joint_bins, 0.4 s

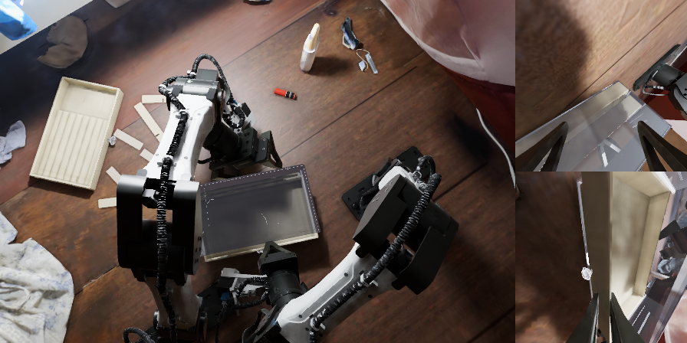R joints 104 115 77 -77 34 45, 26 37 60, 62 -20 -76, 69 -32 65, 15. L joints -40 119 84 -74 39 -1, 172 -32 60, -60 -31 -74, -33 -75 58, 93. Camera 46 56 856, 15 -10 -98, -56 -83 0

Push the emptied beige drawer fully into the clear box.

127 128 124 128 134 129 40 128 128 128 128 128 128 255
